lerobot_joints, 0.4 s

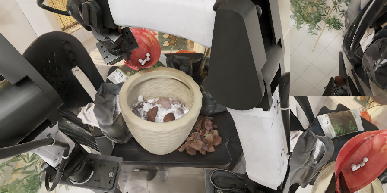R joints 59 119 113 -60 28 20, 315 154 372, 58 8 -81, 48 -84 26, 4. L joints 64 70 63 -68 3 8, 112 446 356, 15 22 -96, 83 -55 0, 19. Camera -112 -13 707, 61 16 -77, 16 -98 -8
{"right_j1.pos": 59.4, "right_j2.pos": 119.1, "right_j3.pos": 113.0, "right_j4.pos": -59.9, "right_j5.pos": 28.0, "right_j6.pos": 19.7, "right_grip.pos": 4, "left_j1.pos": 64.0, "left_j2.pos": 69.9, "left_j3.pos": 63.0, "left_j4.pos": -68.1, "left_j5.pos": 2.7, "left_j6.pos": 7.6, "left_grip.pos": 20}

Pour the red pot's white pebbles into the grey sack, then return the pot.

{"right_j1.pos": 63.3, "right_j2.pos": 133.3, "right_j3.pos": 129.5, "right_j4.pos": -59.7, "right_j5.pos": 35.9, "right_j6.pos": 25.7, "right_grip.pos": 0, "left_j1.pos": 64.0, "left_j2.pos": 69.9, "left_j3.pos": 63.0, "left_j4.pos": -68.1, "left_j5.pos": 2.7, "left_j6.pos": 7.6, "left_grip.pos": 0}
